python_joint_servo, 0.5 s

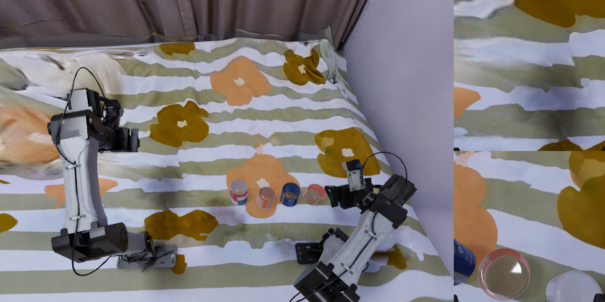R joints -47 38 41 -64 -39 -50, 182 -350 167, 72 15 -67, 22 -98 2, 91. L joints 12 78 100 -85 6 12, 276 352 298, 45 -1 -89, -1 -100 1, 92. Camera -156 39 899, 55 -1 -83, -2 -100 0
right.servo_j([-0.822, 0.655, 0.711, -1.111, -0.689, -0.870])
right.gripper.move(0.091)
left.servo_j([0.216, 1.370, 1.746, -1.492, 0.111, 0.203])
left.gripper.move(0.092)

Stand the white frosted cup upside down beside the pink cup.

right.servo_j([-0.659, 0.757, 0.874, -1.179, -0.400, -0.661])
right.gripper.move(0.092)
